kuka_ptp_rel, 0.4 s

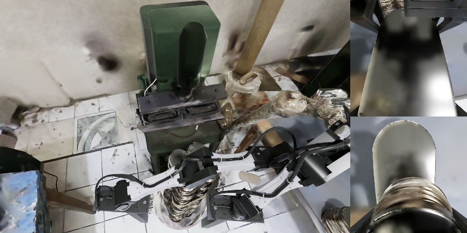R joints -56 112 86 -51 7 21, 223 -589 82, 4 -25 -97, -98 -21 1, 83. L joints -73 159 137 -8 5 2, 197 -471 69, 18 -86 -48, -98 -21 0, 83. Camera -127 30 842, 56 2 -83, 6 -100 2

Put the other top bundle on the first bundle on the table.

R: PTP_REL {A1 -0.26, A2 -0.44, A3 -0.47, A4 0.50, A5 0.18, A6 -0.02}
R: GRIP(50.2)
L: PTP_REL {A1 0.08, A2 0.69, A3 1.15, A4 -0.74, A5 0.32, A6 0.14}
L: GRIP(50.4)
